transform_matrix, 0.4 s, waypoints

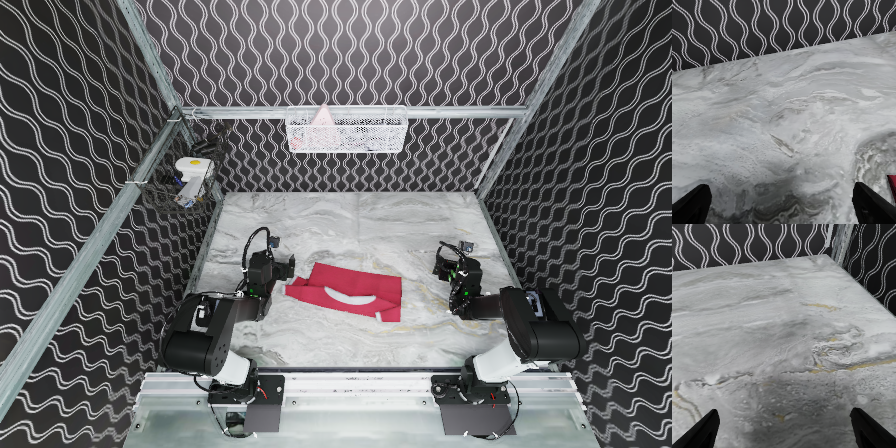R 376 -338 68, 88 -20 -44, -23 -97 -2, 87. L 383 254 97, 91 -9 -39, -14 -98 -10, 89. Camera -120 58 895, 62 0 -78, 0 -100 0
right matrix: 0.420 -0.233 0.877 0.376 -0.122 -0.972 -0.200 -0.338 0.899 -0.023 -0.437 0.068; gripper: 0.087
left matrix: 0.379 -0.144 0.914 0.383 -0.152 -0.984 -0.092 0.254 0.913 -0.104 -0.395 0.097; gripper: 0.089

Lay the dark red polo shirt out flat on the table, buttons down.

right matrix: 0.581 0.162 0.798 0.338 0.171 -0.982 0.074 -0.270 0.796 0.094 -0.598 0.072; gripper: 0.075
left matrix: 0.401 -0.530 0.748 0.359 -0.444 -0.826 -0.348 0.220 0.802 -0.192 -0.566 0.098; gripper: 0.076
